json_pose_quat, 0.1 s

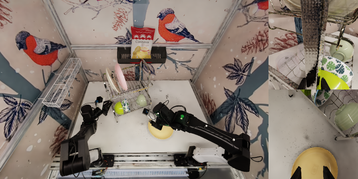R 204 -52 210, 43 39 -82, 86 -45 24, 30. L 345 243 201, 77 -63 -11, -63 -77 2, 21. Camera -111 62 898, 64 0 -77, -1 -100 -1
{"right": {"position": [0.204, -0.052, 0.210], "rotation": [0.046, -0.796, -0.524, -0.299], "gripper": 0.030}, "left": {"position": [0.345, 0.243, 0.201], "rotation": [0.232, 0.703, -0.243, 0.627], "gripper": 0.021}}

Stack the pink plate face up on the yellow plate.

{"right": {"position": [0.225, -0.012, 0.275], "rotation": [0.190, -0.752, -0.516, -0.365]}, "left": {"position": [0.345, 0.243, 0.204], "rotation": [0.228, 0.695, -0.247, 0.636], "gripper": 0.000}}
